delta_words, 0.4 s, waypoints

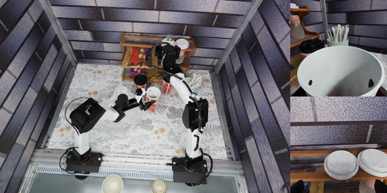R 151 644 753, 12 14 98, 99 -1 -12, 94. L 55 817 506, 92 -4 39, 39 2 -92, 78. Camera 1002, 2 85 53, 100 -2 0

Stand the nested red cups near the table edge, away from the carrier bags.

R right 3 up 11 near 6 tipaway 1 open 1 L down 1 away 1 tipleft 1 open 16
